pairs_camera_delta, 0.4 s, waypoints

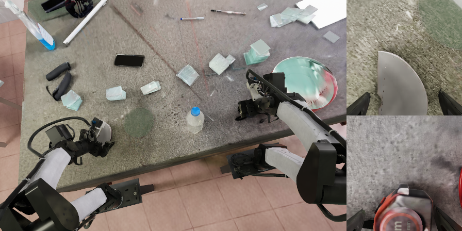R 333 -38 775, -1 0 100, 97 -23 1, 92. L -310 103 796, 32 -15 94, 88 42 -23, 92. Camera 776, -9 -34 -94

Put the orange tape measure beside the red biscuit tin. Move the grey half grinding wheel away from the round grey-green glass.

R: position x=+3 y=+13 z=+8 rotation rx=-1.7 ry=+1.3 rz=+0.9 | L: position x=-3 y=+2 z=+1 rotation rx=-1.0 ry=-0.6 rz=-1.0
